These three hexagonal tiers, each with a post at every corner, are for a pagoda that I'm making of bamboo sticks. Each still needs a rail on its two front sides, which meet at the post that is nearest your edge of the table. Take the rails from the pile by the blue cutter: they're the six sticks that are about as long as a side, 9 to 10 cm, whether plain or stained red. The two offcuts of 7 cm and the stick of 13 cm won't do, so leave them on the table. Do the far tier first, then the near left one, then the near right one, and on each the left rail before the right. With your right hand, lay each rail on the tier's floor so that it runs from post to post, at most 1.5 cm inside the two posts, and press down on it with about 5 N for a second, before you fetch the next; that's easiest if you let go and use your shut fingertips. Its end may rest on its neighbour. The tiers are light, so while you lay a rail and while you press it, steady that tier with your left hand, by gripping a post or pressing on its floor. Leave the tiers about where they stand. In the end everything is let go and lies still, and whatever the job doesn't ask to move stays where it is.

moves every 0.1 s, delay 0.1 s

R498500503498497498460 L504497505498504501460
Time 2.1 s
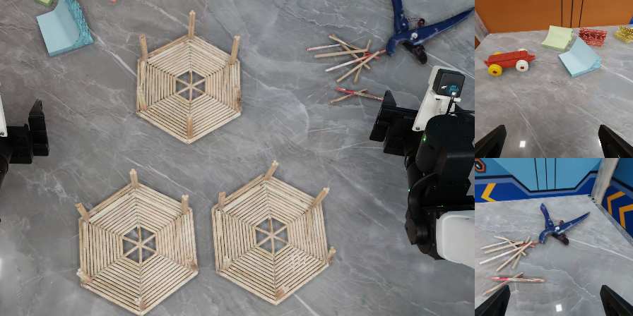C569 R582698351515541590599501484084 L425702346495546589600509501084

R496501505496493496460 L509494509496508503460
R492501510493488492460 L516488517493514505460
R489499515491483489463 L521483522492518506479
R489499517490481487473 L524484522490522506490
R488504515488479487491 L525490518488524506500
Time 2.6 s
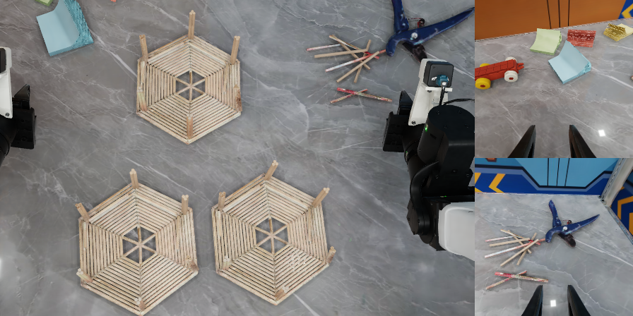C569 R579697355505546588600490500018 L431695355507551586598514483034

R487509513486478486500 L526499513486525506500
R486511512485478486500 L526507511485526506500
R485510511485478486500 L526513508484527505500
R486510511485478486500 L526512507485527504500
R487511510485478486500 L526510506487528502500
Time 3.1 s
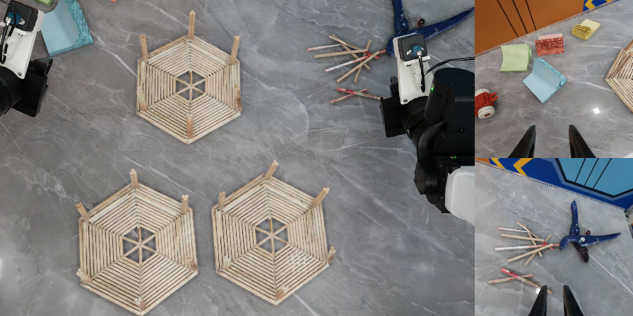C569 R573698362492559581593475527018 L440694363528564572587515453034

R487512509484478486500 L526508504489528501500
R488512508484478486500 L525508502490529499500
R487512507484478486500 L525507501490529497500
R486512506484477487500 L525506500491529495500
R486513505484477487500 L526504498492529494500
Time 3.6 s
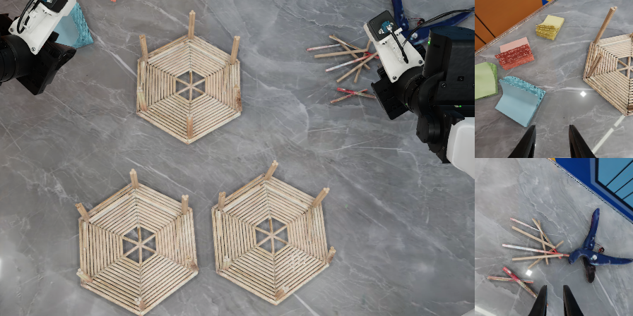C569 R569699369485572568578466553018 L448695369548569554567510427034

R486512504484477487500 L526504495493529492500
R484512503483477487500 L525503494493528490500
R483512502483477487500 L524503493494527487500
R483512501483477487500 L523503493495527486500
R485513500482477487500 L522501492496526483500
